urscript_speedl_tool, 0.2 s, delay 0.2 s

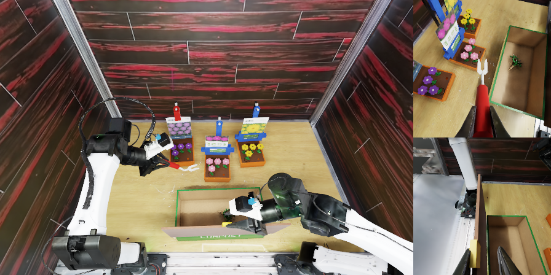R 64 596 187, -89 46 -5, -7 -3 100, 33. L -144 614 387, 68 69 24, 33 1 -94, 18. Camera 914, 0 78 63, 100 0 0

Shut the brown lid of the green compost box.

speedl(in_tool([0.003, 0.137, -0.007, 0.09, 0.08, 0.58]), a=5) # right
rq_move(168) # right
speedl(in_tool([0.001, -0.001, -0.001, 0.00, 0.00, 0.00]), a=5) # left
rq_move(246) # left
